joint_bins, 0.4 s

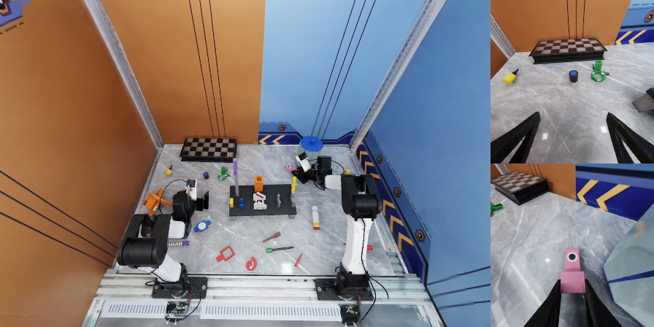R joints 1 129 76 13 -34 -20, 543 -206 27, 63 56 -54, 63 -77 -6, 29. L joints 0 91 19 48 6 4, 378 288 73, 91 -10 -39, -12 -99 -2, 93. Camera -131 52 897, 64 1 -77, 1 -100 -1

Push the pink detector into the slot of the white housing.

138 75 123 77 151 168 0 128 128 128 128 128 128 255
